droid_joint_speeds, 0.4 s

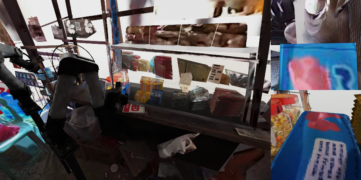R joints -25 117 28 76 -50 -7, 401 -273 76, 89 44 -14, 44 -90 -4, 69. L joints 65 63 47 -48 33 46, 189 415 153, 65 10 -76, 18 -98 2, 61. Camera -56 -716 469, 71 50 -50, 58 -82 -1

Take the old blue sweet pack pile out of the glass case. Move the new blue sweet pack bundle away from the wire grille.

[0.00, 0.01, 0.00, 0.01, 0.00, 0.01, 0.70, 0.00, 0.00, 0.00, 0.00, 0.00, 0.00, 0.77]
